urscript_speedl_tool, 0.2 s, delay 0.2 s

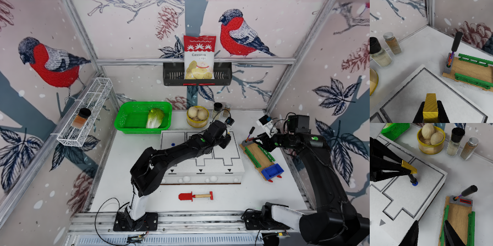R 348 613 419, -42 71 57, 81 1 58, 33. L 224 670 483, 65 50 57, 66 0 -75, 13. Camera 878, 0 76 65, 100 0 0

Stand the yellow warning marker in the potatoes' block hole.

speedl(in_tool([0.000, 0.000, 0.000, 0.00, 0.00, 0.00]), a=5) # right
rq_move(164) # right
speedl(in_tool([-0.019, 0.001, 0.010, 0.00, 0.00, 0.00]), a=5) # left
rq_move(255) # left
